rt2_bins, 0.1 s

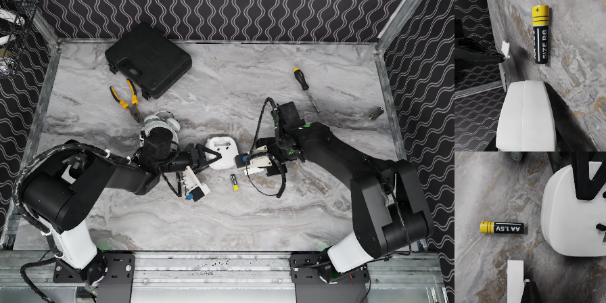R 275 -113 49, -1 53 -85, 96 25 15, 1. L 294 0 45, 22 -89 -40, -5 40 -92, 39. Camera 0 -28 852, 37 -1 -93, 0 -100 1

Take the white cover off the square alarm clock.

0 128 127 126 127 127 128 255 128 128 128 128 128 128 255
